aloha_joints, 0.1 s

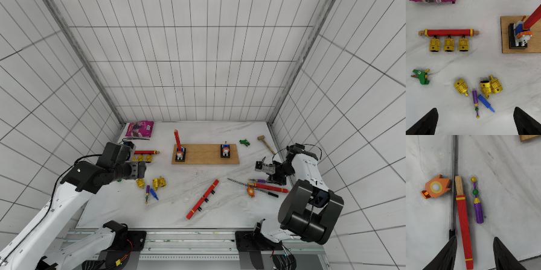R joints -30 90 64 -64 -16 -102, 256 -394 90, 13 22 -97, 95 -30 6, 43. L joints -20 59 64 -64 -11 -17, 245 244 215, 53 0 -85, 0 -100 -1, 92. Camera -47 -62 794, 64 1 -77, 0 -100 -1
[-0.352, 1.032, 1.122, -1.114, -0.184, -0.302, 1.00, -0.516, 1.566, 1.125, -1.121, -0.274, -1.780, 0.47]

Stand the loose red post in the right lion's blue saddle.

[-0.352, 1.032, 1.122, -1.114, -0.184, -0.302, 1.00, -0.564, 1.627, 1.123, -1.178, -0.318, -1.917, 0.46]
